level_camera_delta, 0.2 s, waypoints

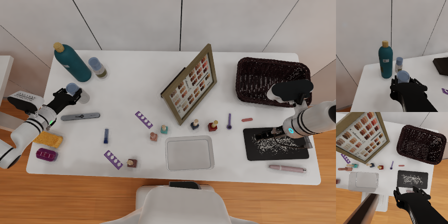R 305 649 125, -1 100 4, 99 0 16, 62. L -400 721 327, 25 51 82, 96 0 -29, 41. Camera 850, -3 95 31, 100 3 0

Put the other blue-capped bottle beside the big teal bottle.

L469509531501489501459
